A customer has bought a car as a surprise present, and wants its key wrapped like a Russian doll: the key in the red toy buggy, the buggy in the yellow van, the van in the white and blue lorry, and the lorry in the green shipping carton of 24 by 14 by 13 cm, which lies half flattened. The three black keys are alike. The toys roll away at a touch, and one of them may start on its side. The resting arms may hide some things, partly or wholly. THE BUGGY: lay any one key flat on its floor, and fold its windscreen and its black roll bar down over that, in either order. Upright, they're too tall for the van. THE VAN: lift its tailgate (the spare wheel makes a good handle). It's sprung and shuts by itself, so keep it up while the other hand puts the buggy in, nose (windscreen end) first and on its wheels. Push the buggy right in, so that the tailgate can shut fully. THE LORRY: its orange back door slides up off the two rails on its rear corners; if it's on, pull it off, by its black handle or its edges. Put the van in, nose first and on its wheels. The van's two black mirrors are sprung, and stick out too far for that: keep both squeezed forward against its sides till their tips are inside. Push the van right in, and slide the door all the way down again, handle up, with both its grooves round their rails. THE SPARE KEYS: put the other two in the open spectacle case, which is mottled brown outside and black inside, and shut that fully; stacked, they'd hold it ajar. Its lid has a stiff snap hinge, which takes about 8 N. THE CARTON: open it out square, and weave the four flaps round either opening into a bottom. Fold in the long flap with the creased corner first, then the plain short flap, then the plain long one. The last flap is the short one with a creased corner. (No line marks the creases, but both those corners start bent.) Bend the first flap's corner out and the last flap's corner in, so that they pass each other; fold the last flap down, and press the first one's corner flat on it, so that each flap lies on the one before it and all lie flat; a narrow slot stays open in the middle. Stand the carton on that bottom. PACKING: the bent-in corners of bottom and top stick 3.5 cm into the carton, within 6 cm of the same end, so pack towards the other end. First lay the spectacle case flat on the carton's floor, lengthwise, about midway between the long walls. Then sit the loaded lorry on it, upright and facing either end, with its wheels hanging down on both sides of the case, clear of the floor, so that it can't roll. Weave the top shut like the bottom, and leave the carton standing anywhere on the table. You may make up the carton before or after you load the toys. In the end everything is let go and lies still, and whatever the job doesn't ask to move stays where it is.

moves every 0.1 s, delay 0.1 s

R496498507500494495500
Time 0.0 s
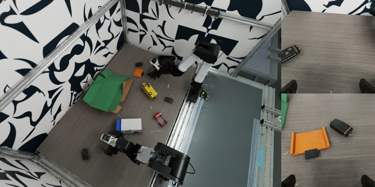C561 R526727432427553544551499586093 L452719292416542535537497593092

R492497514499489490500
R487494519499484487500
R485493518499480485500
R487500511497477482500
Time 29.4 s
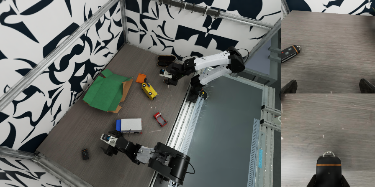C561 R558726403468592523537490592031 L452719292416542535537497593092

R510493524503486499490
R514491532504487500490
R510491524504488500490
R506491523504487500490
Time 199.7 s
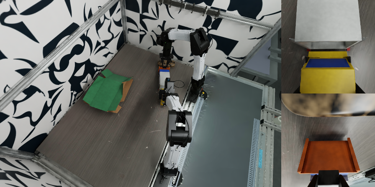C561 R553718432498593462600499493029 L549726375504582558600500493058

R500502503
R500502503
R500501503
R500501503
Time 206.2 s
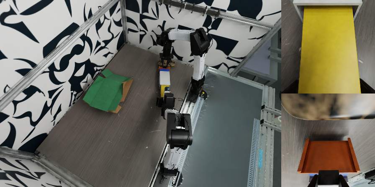C561 R554718433499593464600498493029 L549734369505565576600500494083

L499495488509500499500
L499493489509500499500
L498498485507500499500
L498499484506500499500
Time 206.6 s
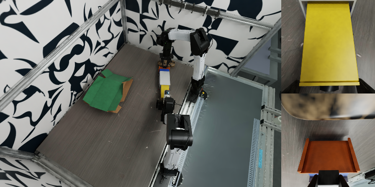C561 R554718433499593464600498493029 L549734366505559581600500494083

L498497489504499500500
L498498488504499500500
L498499487504499500500
L498502483504500499500
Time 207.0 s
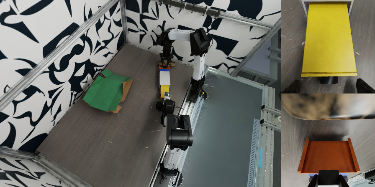C561 R554718433499593464600498493029 L549734365505555584600500494083

L499502485
L499501489
L498501491
L498503490
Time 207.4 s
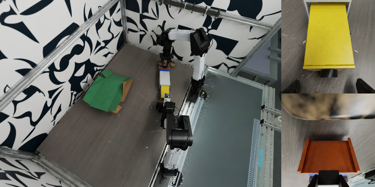C561 R554718433499593464600498493029 L549733364505551586600500494083

L498505489
L498506488
L498506488
L498507488
L498507488
L498507488
L498507488
L498507488497499500500
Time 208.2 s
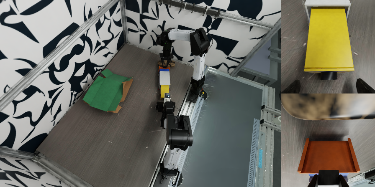C561 R554718433499593464600498493029 L549733364505550586600500494083

L498505490
L498503492
L499503493
L499503493
L499503493
L499503493
L499503493
L499502493
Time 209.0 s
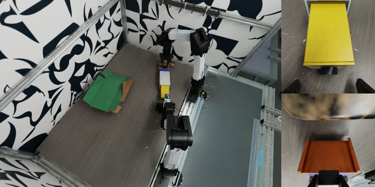C561 R554718433499593464600498493029 L549734363505551586600500494083

L499501495
L499500498
hold
hold
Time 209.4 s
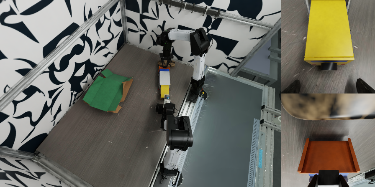C561 R554718433499593464600498493029 L549734361505552585600500494083

L500500499499500500460
L500500499499500500460
L499501499500500500479
hold
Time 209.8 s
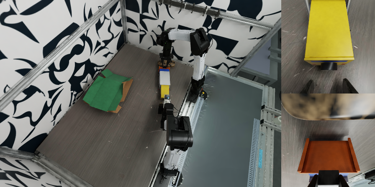C561 R554718433499593464600498493029 L549734361505552585600500494044

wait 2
L500501499
hold
L500501504
L500500509
L501500513
L501501516
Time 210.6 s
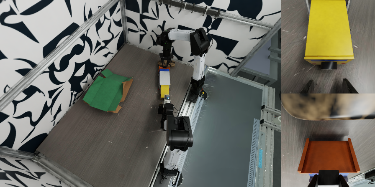C561 R554718433499593464600498493029 L549734362505552585600500494044

L501505515
L501509512497500500500
L501510510496500500500
L501509510497500500500
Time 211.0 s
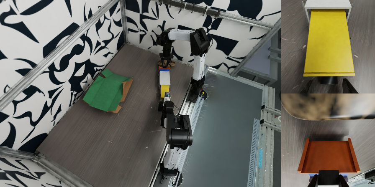C561 R554718433499593464600498493029 L549732366505550586600500494044

L501509510497500500500
L501508510
L501506509
L500504507
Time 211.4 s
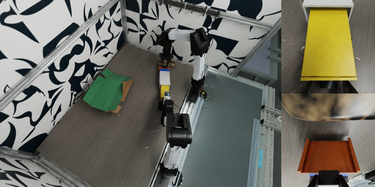C561 R554718433499593464600499493029 L549733367505551586600499494044

L500504506
L500504506
L500504506499500500466
L500504506499500500466
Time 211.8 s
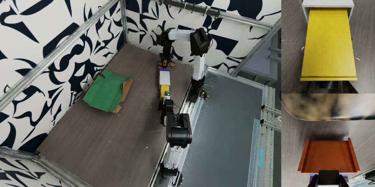C561 R554718433499593464600499493029 L549733368505552585600499494036

L500504506499500500482
L500504505499500500488
L500504505499500500488
L500504505499500501488
L500504505
L500504505
L500504505
L500504505
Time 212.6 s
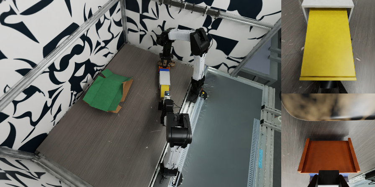C561 R554718433499593464600499493029 L549733368505552585600499494023

L500504504
L500504503
L500504503
L500504502
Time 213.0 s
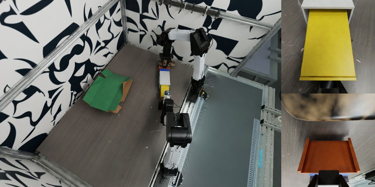C561 R554718433499593464600499493029 L549733369505552585600499494023

L500504500
L500504499
L500504499
L500504499
L499500498495500500490
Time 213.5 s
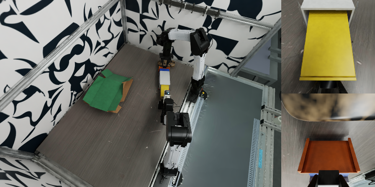C561 R554718434499593464600499493029 L549733370505551586600500494023

L499495497491500501490
L498491496487499501490
R500500498 L497488493485499502490
R500500498 L497484492485499502490
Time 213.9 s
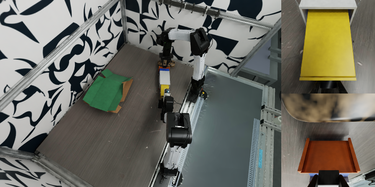C561 R554718434499594465600499493029 L549733370505558581600500494023

R500500498 L496480493486499502490
L497480503492499501490
L498482513497499501490
L499484521
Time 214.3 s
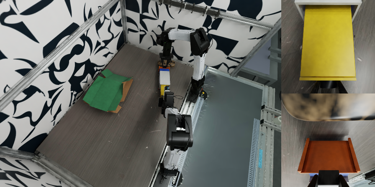C561 R554718434499593464600499493029 L549732370504570571600500494023

L499486528
L500489529503499501490
L500488529503499501490
L500490528
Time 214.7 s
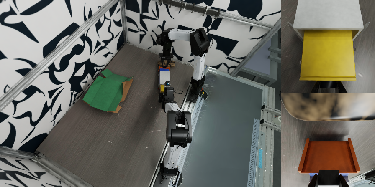C561 R554718434499594465600499493029 L549730377504570571600500494023

R500501496 L500491530
R500501491496500500490 L500492531503499500490
R500500485493500500490 L500495530
R500501487494500500490 L500500521
